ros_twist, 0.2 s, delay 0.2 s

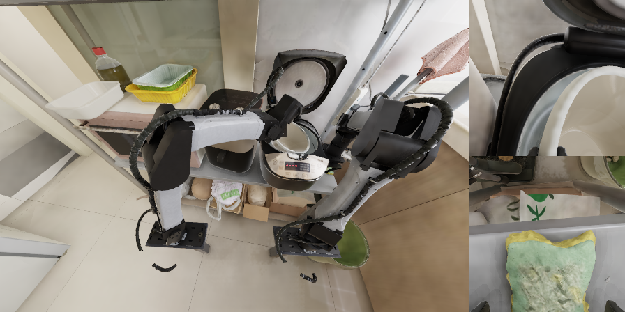R 321 -403 33, -2 -4 -100, -98 18 1, 80. L 385 -127 197, 80 -18 -57, -9 -98 18, 14. Camera -81 1 557, 64 5 -76, 5 -100 -3

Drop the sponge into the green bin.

right_twist: {linear: {x: -0.004, y: -0.002, z: -0.021}, angular: {x: 0.00, y: 0.00, z: 0.00}}
right_gripper: {position: 0.080}
left_twist: {linear: {x: 0.002, y: 0.003, z: -0.062}, angular: {x: 0.01, y: 0.02, z: 0.01}}
left_gripper: {position: 0.000}
